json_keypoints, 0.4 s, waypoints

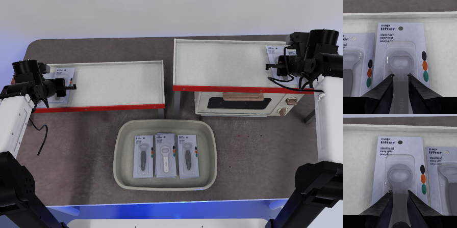R 506 -371 273, 67 0 -75, -1 -100 -1, 18. L 508 388 166, 66 1 -75, 1 -100 0, 18. Camera 1 -6 873, 48 -1 -88, -1 -100 0
{"right": {"points": [426.3, -371.3, 362.1, 506.5, -352.3, 272.8, 506.0, -390.4, 272.4]}, "left": {"points": [428.2, 386.9, 256.2, 507.9, 369.2, 166.3, 507.3, 407.0, 166.3]}}

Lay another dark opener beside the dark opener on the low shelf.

{"right": {"points": [425.4, -371.2, 340.3, 506.7, -365.0, 251.6, 505.9, -385.0, 251.8]}, "left": {"points": [426.2, 388.6, 232.1, 507.7, 381.2, 143.7, 506.9, 401.2, 143.5]}}
